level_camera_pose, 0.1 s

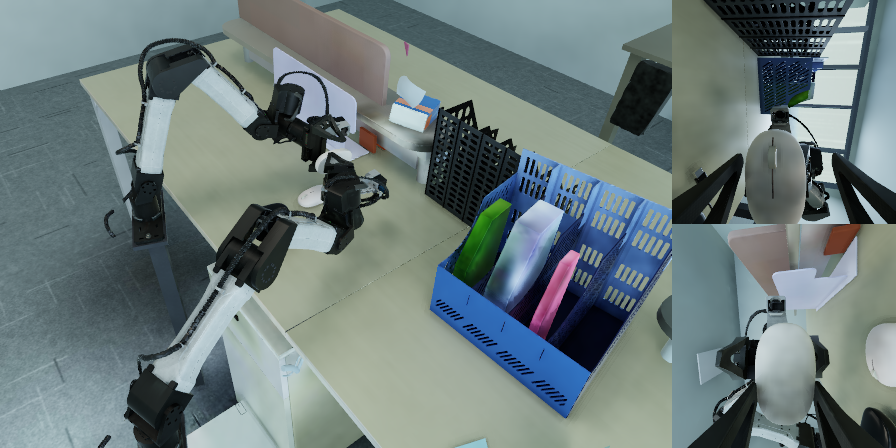R -11 746 1043, -23 -7 97, -10 99 5, 55. L 8 734 1073, 79 13 -60, 10 -99 -8, 91. Camera 911, 0 67 75, 100 0 0
R497686511477493597490599505055 L502684518579513440510401492091

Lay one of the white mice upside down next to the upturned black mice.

R498685510477490597490599507014 L501684519579513440511401492094
